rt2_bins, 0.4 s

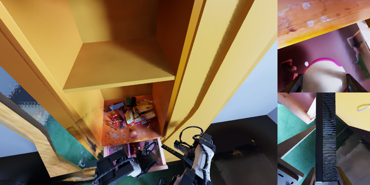R 139 -331 74, 9 12 -99, 66 -75 -3, 32. L 251 -91 -38, 75 -18 -64, -29 -95 -8, 67. Camera -51 -45 892, 70 -4 -71, -10 -99 -3

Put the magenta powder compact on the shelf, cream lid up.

0 139 142 119 124 120 155 196 127 153 154 127 134 126 87
